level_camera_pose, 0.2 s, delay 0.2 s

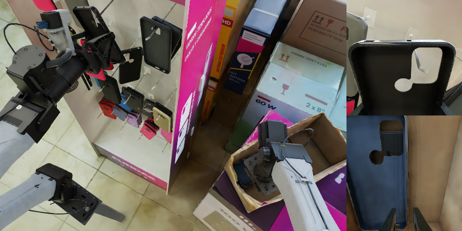R 248 762 165, 10 99 3, 44 -2 -90, 23. L -175 469 437, 48 3 88, 82 -37 -44, 75. Camera 809, 0 90 44, 100 0 0
R562690291510599503544498410023 L456617359548503588582463456075

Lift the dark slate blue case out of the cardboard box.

R562692291510600502544497410022 L457618361548503588582463456060
